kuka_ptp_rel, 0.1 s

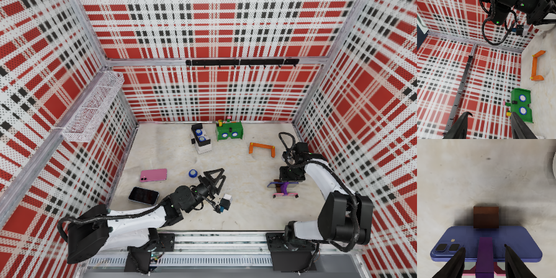R joints -8 80 55 -54 -1 -8, 264 -336 94, 17 -1 -98, 1 -100 1, 42. L joints -63 64 22 48 -12 81, 199 -3 266, 63 -77 9, -8 -18 -98, 50. Camera -122 51 885, 63 0 -77, 0 -100 0

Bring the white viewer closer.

R: PTP_REL {A1 0.02, A2 -0.52, A3 2.32, A4 -4.46, A5 0.07, A6 0.01}
R: GRIP(41.5)
L: PTP_REL {A1 5.57, A2 1.32, A3 -0.80, A4 1.81, A5 8.54, A6 -5.34}
L: GRIP(39.6)
